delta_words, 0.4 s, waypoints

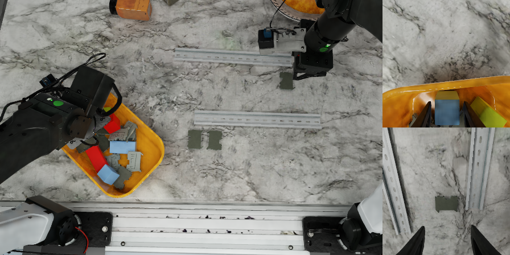R 201 631 344, -17 98 2, 10 0 99, 55. L -283 676 234, -31 89 33, 76 2 65, 39. Camera 712, -5 95 30, 100 5 0

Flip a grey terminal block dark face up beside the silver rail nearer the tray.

R right 0 tipaway 0 close 1 L down 2 away 3 tipaway 1 ccw 1 close 1
